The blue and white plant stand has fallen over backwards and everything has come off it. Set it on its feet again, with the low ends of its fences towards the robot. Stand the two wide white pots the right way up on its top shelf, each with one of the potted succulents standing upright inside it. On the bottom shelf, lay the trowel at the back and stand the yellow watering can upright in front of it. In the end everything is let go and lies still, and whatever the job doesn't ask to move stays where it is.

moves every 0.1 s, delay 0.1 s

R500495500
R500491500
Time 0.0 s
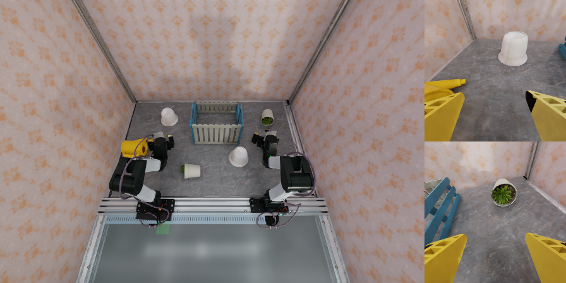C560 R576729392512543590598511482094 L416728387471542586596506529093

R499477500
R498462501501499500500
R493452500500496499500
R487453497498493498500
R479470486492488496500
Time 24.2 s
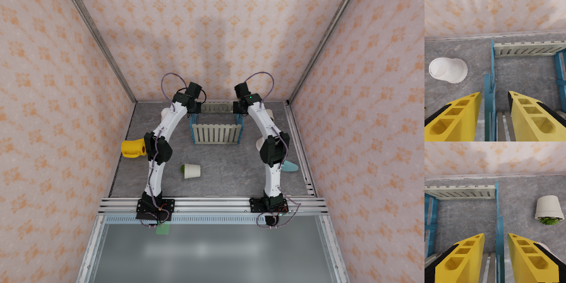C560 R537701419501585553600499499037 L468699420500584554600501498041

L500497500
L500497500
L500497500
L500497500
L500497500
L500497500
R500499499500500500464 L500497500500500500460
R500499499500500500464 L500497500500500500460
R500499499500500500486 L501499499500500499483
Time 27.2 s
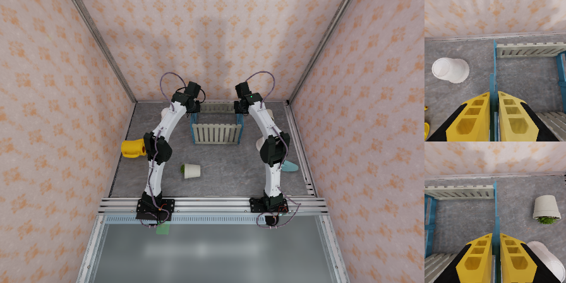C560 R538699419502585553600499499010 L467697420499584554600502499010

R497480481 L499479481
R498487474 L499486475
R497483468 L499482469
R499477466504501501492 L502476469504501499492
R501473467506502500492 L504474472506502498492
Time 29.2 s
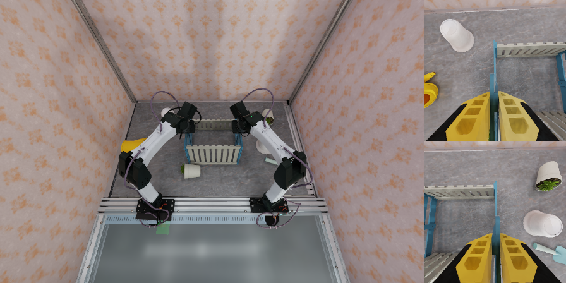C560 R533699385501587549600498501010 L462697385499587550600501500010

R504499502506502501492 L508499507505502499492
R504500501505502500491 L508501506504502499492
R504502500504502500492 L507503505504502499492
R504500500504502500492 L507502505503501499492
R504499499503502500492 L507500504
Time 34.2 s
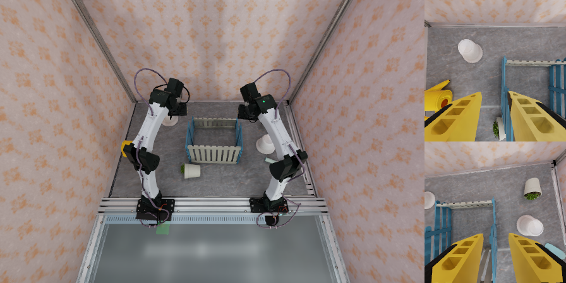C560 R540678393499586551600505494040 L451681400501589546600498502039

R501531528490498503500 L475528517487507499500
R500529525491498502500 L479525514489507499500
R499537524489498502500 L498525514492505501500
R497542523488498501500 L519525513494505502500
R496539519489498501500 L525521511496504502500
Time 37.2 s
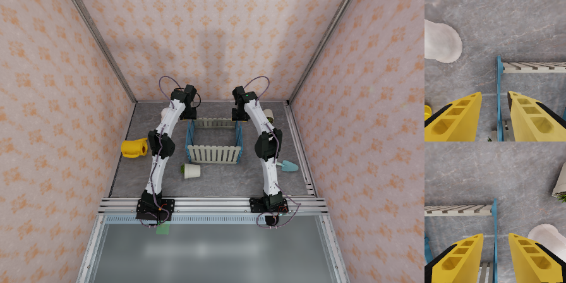C560 R536715410500598522600501498040 L461713412501598522600500499039

R498512494494499499500 L501513493495501502500
R499504496 L500510494496501501500
L498505496
hold
L499496501
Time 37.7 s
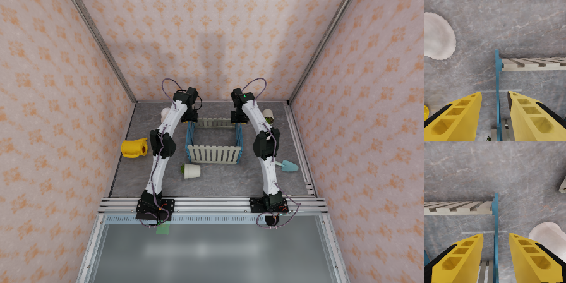C560 R535719408501599516600499499040 L462718410500599516600501498039

L499495502
L499495502
L499495501
L500495501
L500495501
L500496500
L500496500
L500496500
L500495501
L500495501
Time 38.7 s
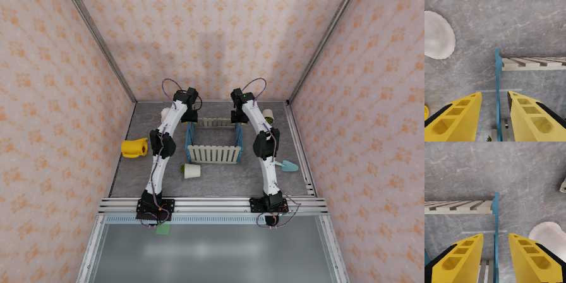C560 R535719408501599516600499499040 L462718410499599516600501498039

R500502501 L500497501
R500504502 L501499502
R501510503501501501500 L501505504
R501516504 L502509507502501500500
R501522504 L502514508
R501518508503501501500 L502513509
R500511510504501502500 L501510508503501500500
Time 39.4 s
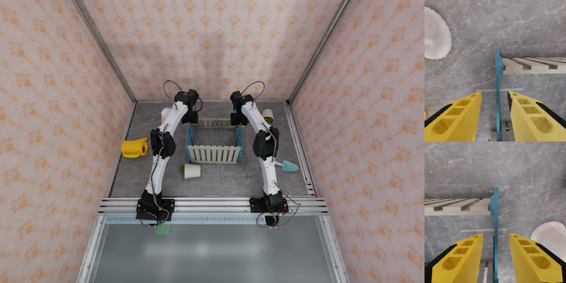C560 R536725406502599512600498499040 L462723410499599514600502498039

R501508510504501502500 L502506508503501499500
R501507509504501501500 L502505508504501499500
R502510507503501501500 L501504508504501499500
R503512506 L501505506503501499500
R503509506 L502499507504501499500
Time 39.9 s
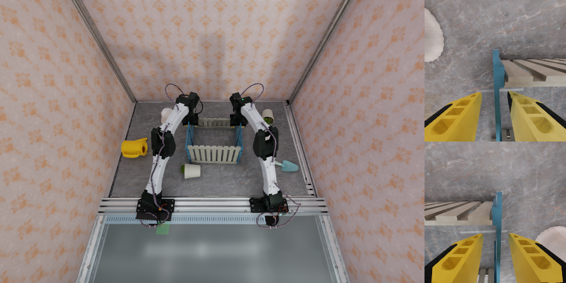C560 R535728408501599513600499499040 L463728411499599513600502497039

R503508506 L502498507504501499500
R503508506 L502499506503500499500
R503508506 L501499505
R503505505 L501498504
R502503505 L501498504
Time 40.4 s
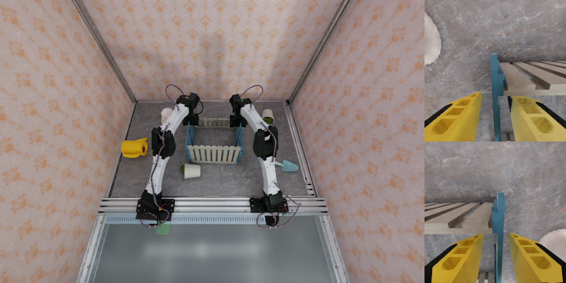C560 R535731408501599514600499500040 L463730412499599515600501497039

R503503504 L500498503
R503503504 L500498503
R503503503 L500498503
R502502503 L500498502
R502500502 L500498502
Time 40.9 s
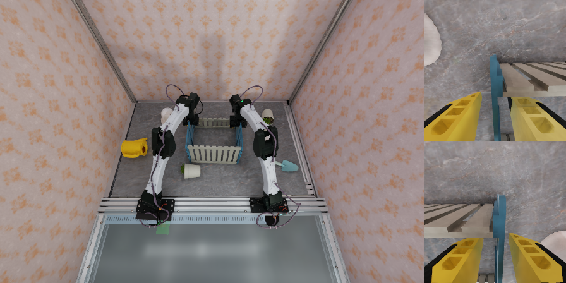C560 R535732409501599514600499500040 L463730412499599516600501497039

R502497503 L500498501
R502497502
R502496501
R501497500
R500497499
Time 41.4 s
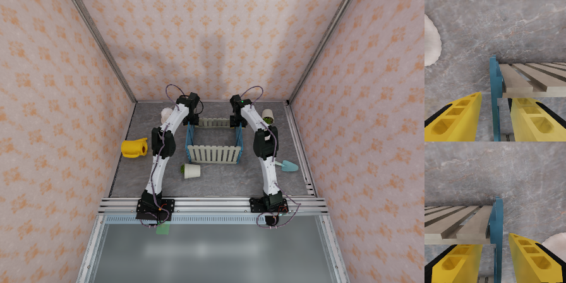C560 R535733409501599515600499499040 L463730412500599516600501497039

R500497499
R500497499
R500496500
R499496500
R499495500
R499496500
R499496500501500500460 L500499500501500500461
R499496500501500500460 L500499500501500500461
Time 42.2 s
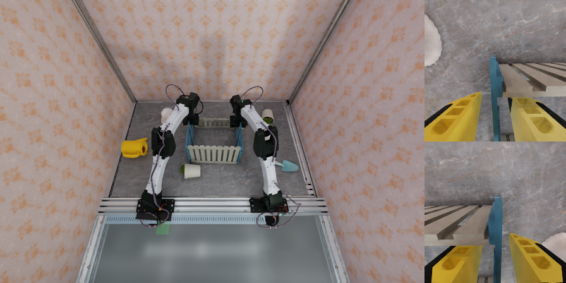C560 R535733409501599515600499499029 L463729412500599516600501497028

R500496500501500500483 L500500500500500500483
R500497500
R500498500
R500498500
R500498500
R500498500
R500498500
R500498500
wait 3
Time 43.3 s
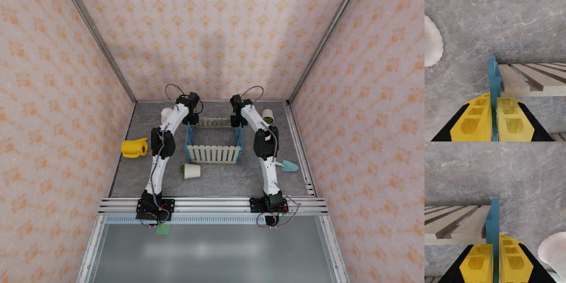C560 R536732409501599516600499498005 L463729413500598517600501497005

L500503500
L500503500
L500503500
R500497499 L500499500500500501496
R500494499500500500496 L500496499501500500496
R500483500503500500496 L500486498503500500496
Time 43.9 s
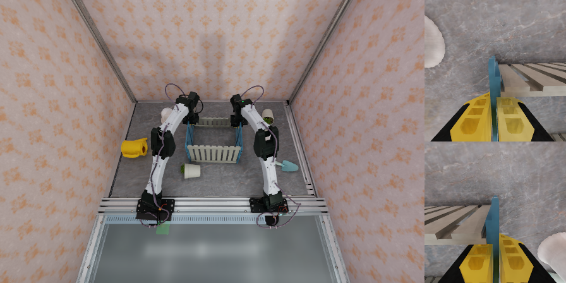C560 R536731410501599517600500498005 L463728413500598518600501497005

R500473500505500500496 L500476498505500500496
R500462500509500500496 L500465498508500500496
R500453500511500500496 L499455498511500500496
R499448500513499500496 L497449497512499500496
R497450500513499501496 L496450496513499501496
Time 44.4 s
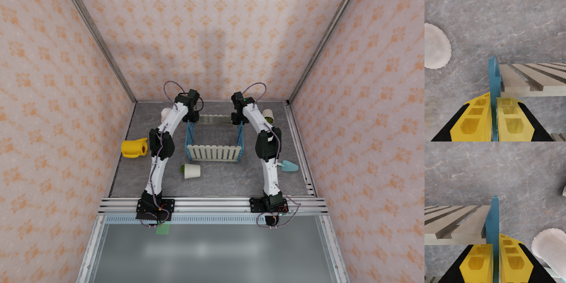C560 R537722410502597524600498498005 L465719414501597525600500496005

R496454500513499501496 L495453495512499501496
R496456500513499500496 L495456496513499501496
R496456502515499500496 L495456497515499501496
R496454504518498500496 L495454499517499501496
R496455505520498500496 L495454501520499502496
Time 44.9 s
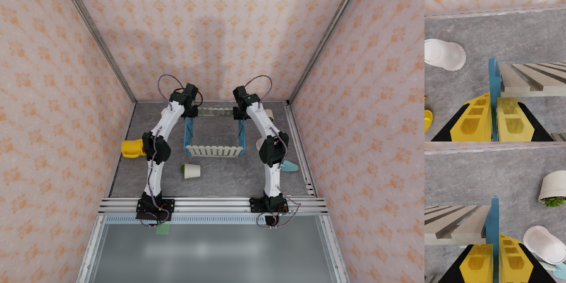C560 R537705409502592539600498498005 L465702412502592540600500496005

R496456508522498500496 L495455503522498501496
R494459510524498500496 L495459505524498501496
R494460513525498500496 L494460507525498501496
R493460514527497500496 L494460509527498501496
R493458516528497500496 L494458511528498501496
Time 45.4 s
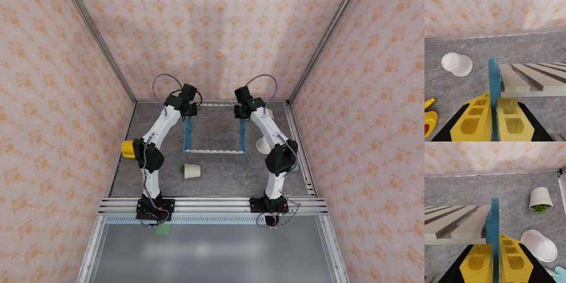C560 R537693407503582557600499497005 L465689409502581558600500496005

R491459513529497500496 L492459508528498501496
R489459511529497500496 L490459506529497501496
R486460507528497499496 L487461501528497500496
R484460505528497499496 L485462499528497500496
R483460503529497499496 L484463498528497500496
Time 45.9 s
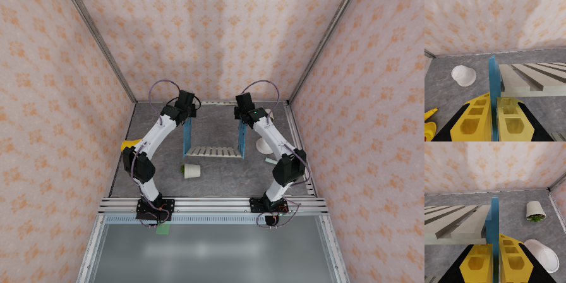C560 R536685405503566575600499497005 L464682407503565576600501496005

R483461501529497498496 L484463497529497500496
R483462501529497498496 L484465496529497499496
R483462501529497498496 L484465495529497499496
R483464500528497498496 L484466495528497499496
R484464499527497498496 L485467495527497499496
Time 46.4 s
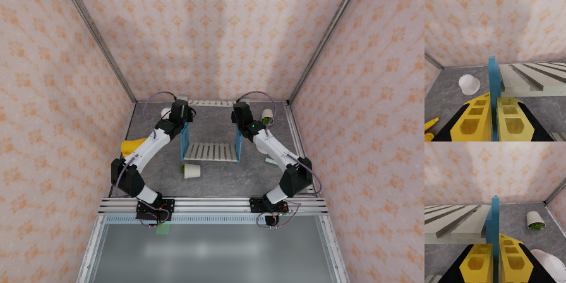C560 R532681401503547588600500497005 L460677402503546589600502496005

R485466499526497498496 L486469495526497499496
R485468498525497498496 L486471494525496499496
R485470498524497498496 L486473494524496499496
R485471497523497498496 L485474493523496499496
R485472497522497498496 L485475492522496499496
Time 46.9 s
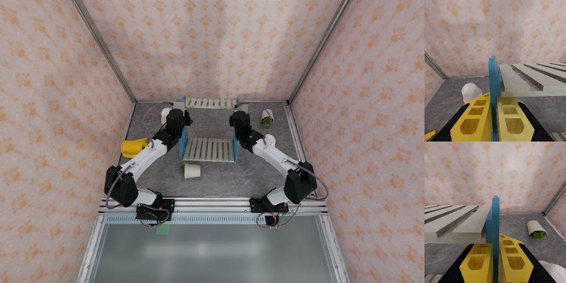C560 R530678399503528596600499497005 L457674399504527596600502496005

R485473496521498498496 L485477492521496499496
R485475495520498498496 L486478492520496499496
R486476495519498498496 L486479491519496499496
R486478494518498498496 L486480491518496499496
R485479494517497498496 L485482491517496499496
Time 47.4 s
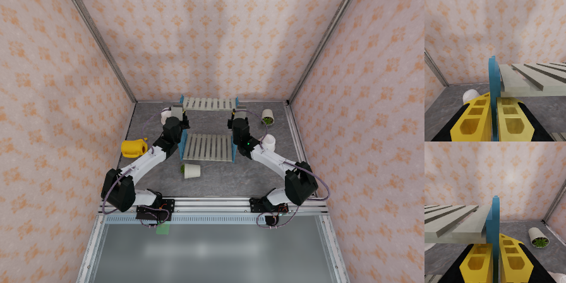C560 R528676396503513599600499497005 L455673397504512599600502496005

R485481494517497498496 L486483491517496499496
R485484494516497498496 L485485491516496499496
R485487494515497498496 L485487491515495499496
R483490495515497499496 L484490490514495499496
R482493496514496499496 L483492490514495500496
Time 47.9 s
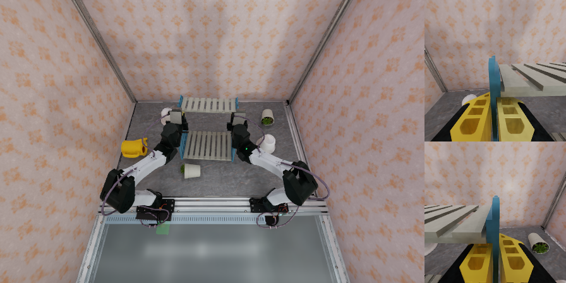C560 R527675394504501600600497496005 L455673394505500600600501495005

R482497497513496499496 L482495491513494500496
R482500497512496499496 L483498492512494500496
R483503497512496499496 L484500492512494500496
R484508498511496499496 L485506494510495500496
R485513499509497499496 L486511495509495500496
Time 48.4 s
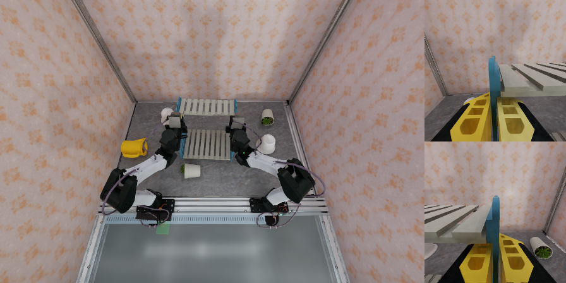C560 R525676392503491600600498496005 L453674392504491599600501496005

R486515499508497499496 L487514497508495500496
R486515499507497499496 L487514497507496499496
R487513499506497499496 L488511497506496500496
R487511499506497499496 L488509497506496500496
R488509499505497499496 L489507497505496500496
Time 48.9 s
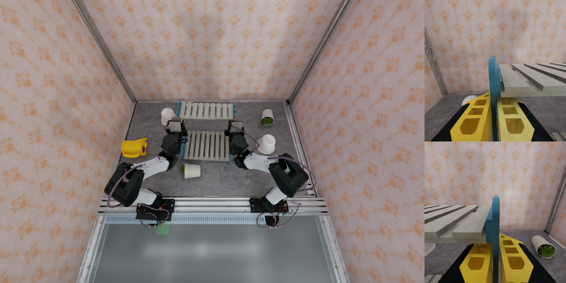C560 R525683392503488599600497496005 L452681391504488599600501496005

R488509499505497499496 L489507497505496500496
R488510499504497499496 L489507497504496500496
R488509499504496500496 L489506497504495500496
R488509499504496500496 L489506497504495501496
R487509499504496499496 L488506497504495501496
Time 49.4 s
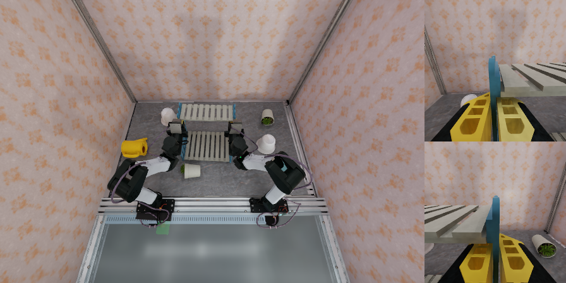C560 R525686392504487599600497496005 L452684392504486599600500496005

R487507499504496500496 L488504496504495500496
R487505499503496500496 L488502496503495501496
R487504499503496500496 L488500496503495501496
R487503499503496500496 L488500496503495501496
R487503499503496500496 L488500496503495501496
R487503499503496500496 L488499496503495501496
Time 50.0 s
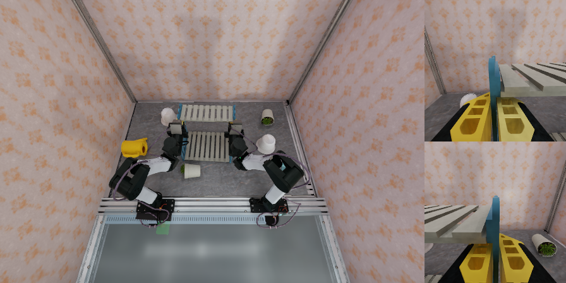C560 R525687392504487599600497496005 L452686392504486599600500496005

R488502499503496500496 L489499497503496500496
R491500499503497499496 L492498498503496500496
R493499499502497499496 L494497499502497500496
R494498499501498499496 L495497500501497500496
R495499499 L495498500
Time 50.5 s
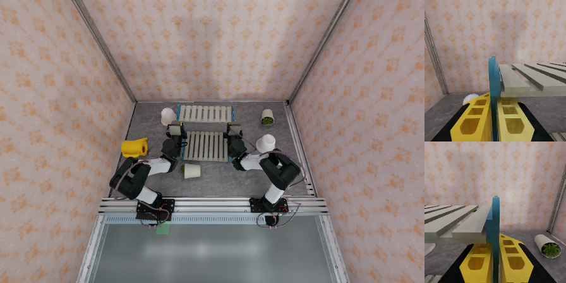C560 R523688392503484599600498497005 L451686391503484599600501497005

R495499500 L496499500
R495500500 L496499500
R495500500 L496499500
R495500500 L496499500
R495500500 L496499500
R496500500 L496499500
R496500500 L497499500
R496500500 L497499500
R496500500 L497499501
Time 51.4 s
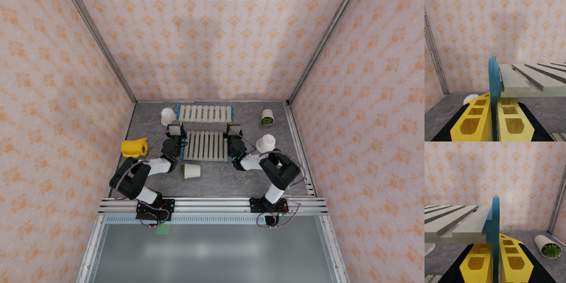C560 R523687392503484599600498497005 L450686391502483599600501498005

R497501500 L498499501
R498501500 L498499501
R498501500
R498501500
R498501500
R498501500
R498501500
R498501500
R498501500
R498501500
R498501500
R498501500500498499540 L499500501500500500532
R498501500500498499540 L499499501500500500532
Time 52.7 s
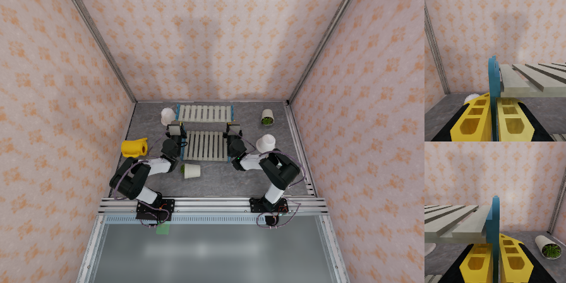C560 R521687392500484599600497499011 L449686391499483599600501501009

R505502501499502501540 L505499500501503499522
R521503506499509504540 L518498499501510497500
R523503507498510504540 L520498499501511497500
R521503506498509504524 L518498499501510497500
R518503504498508504507 L515499499501509497500
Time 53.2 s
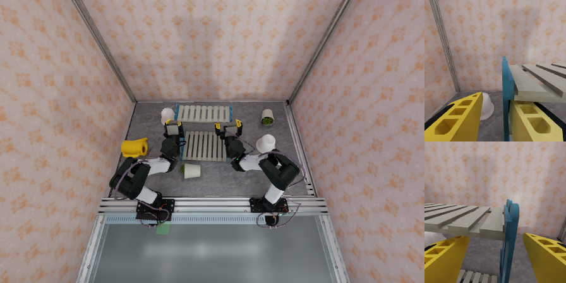C560 R517687391492483598600493507089 L445686391492484598600503509035

R512503502499506504500 L514499499501508498500
R508502500499504503500 L511499500501507499500
R505502500499503502500 L507499500500504499500
R503502500 L504499500
R501501496 L502499497
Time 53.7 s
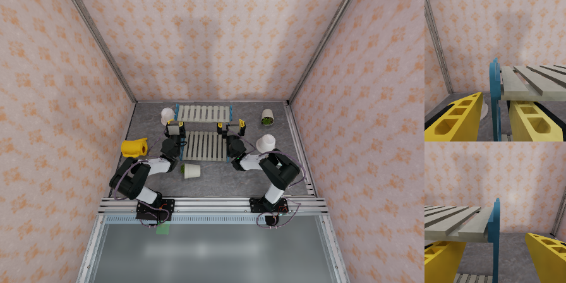C560 R520687391499484599600496500093 L448686391498483599600501502035

R499501492 L500499494
R499501482 L499499487
R499500473 L497499480
R500494465 L495502474
R502485462503499503500 L492500472500497501500
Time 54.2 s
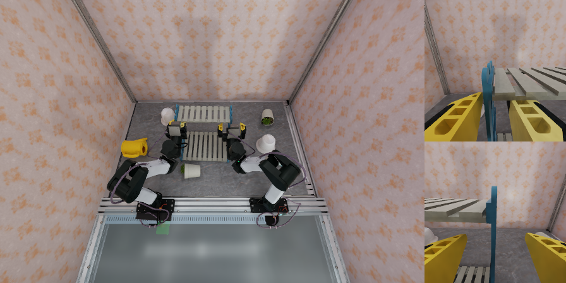C560 R521691387500487599600495499093 L451684388502483599600500498035

R508480466504501505500 L490500472500495501500
R512478469503503506500 L489500473499494501500
R518480474502505506500 L488500474498494502500
R522483477501506506500 L486507477495493503500
R527491483498507505500 L483514484490492505500
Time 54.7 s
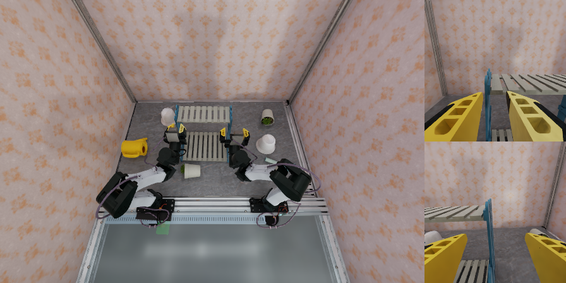C560 R525685376504484599600502496093 L452677376504478597600495494035

R530498487496507504500 L483517489486491506500
R535505492494508503500 L480522495483491506500
R540511496492509501500 L479524499481491506500
R530513500493506499500 L483523503484492505500
R529519502491505498500 L481522504484493505500
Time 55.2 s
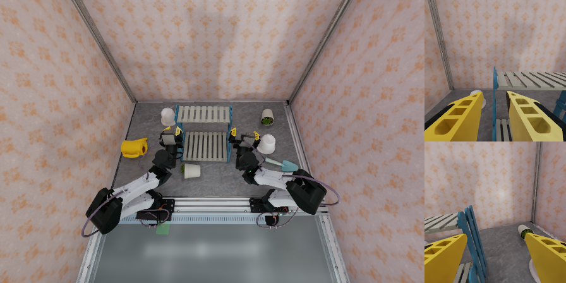C560 R539682372517488598598510485093 L448677372502487599600496497035

R529524504490504498500 L476523504484492505500
R527523504490504498500 L476520503486493504500
R524526504489501498500 L476517501485494503500
R521531505487499497500 L477519501484495503500
R518531504488498497500 L479518500485496503500
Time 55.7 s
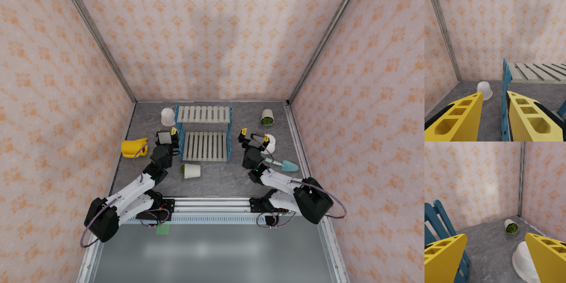C560 R553689373529498596595508471093 L441680372496501600600498504035

R517534504486498498500 L478519498484497503500
R517537504484497499500 L477520497482497503500
R515532503486497500500 L478518497484498503500
R515535502484497501500 L477516494483498502500
R515538501483497502500 L475518491480498502500
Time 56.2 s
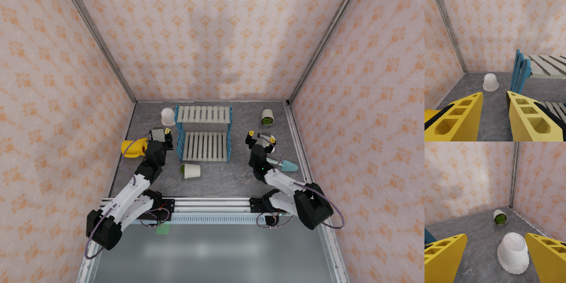C560 R564700375535512593594502465093 L433682372493516598600500508035

R512531500486497502500 L480515491483498502500
R513532499485498504500 L478514487482499502500
R513535500483498505500 L476516483479499501500
R517538499481499506500 L471513479477498501500
R514536500481498507500 L474510476477499500500
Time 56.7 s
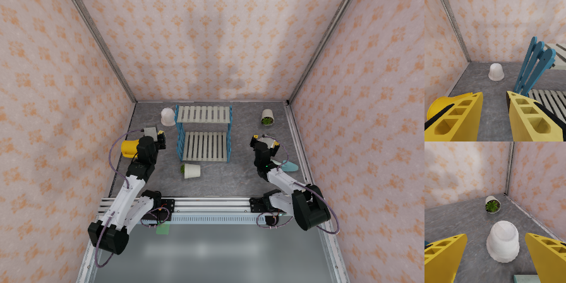C560 R573712375538531587592498461093 L424683369490533594599501510035

R505527501485497507500 L483513478480501501500
R499517503490496506500 L487516478480502501500
R496510504493496505500 L489516478482503501500
R497507504495497504500 L488512480484502501500
R497504504496497504500 L490510483486502502500
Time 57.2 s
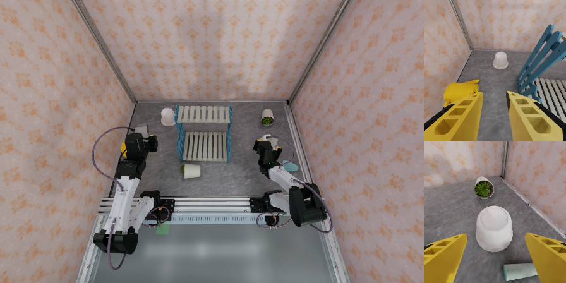C560 R578722373537547580591496459093 L417682362491550586599499511035

R497502505498497504500 L493510486487502502500
R496499506499497503500 L494509488489502502500
R494497506500497502500 L493509488490501502500
R493495506500497502500 L493509489490501502500
R494495506501497502500 L493508489490501502500
